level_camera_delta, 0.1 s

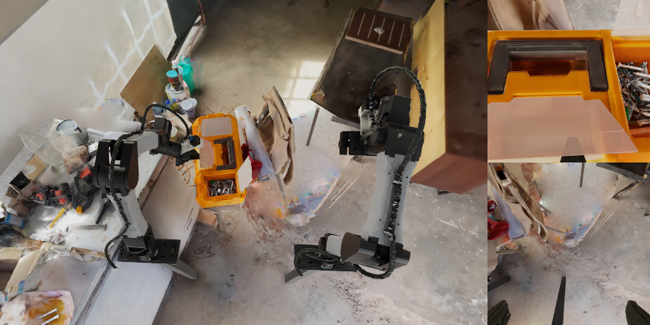R 325 676 416, 3 87 49, 100 -1 -4, 93. L -193 948 530, 77 64 6, 9 -1 -100, 0. Camera 1000, -1 88 47, 100 1 0

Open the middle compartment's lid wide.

R500500500500500500501 L533472505500497501500
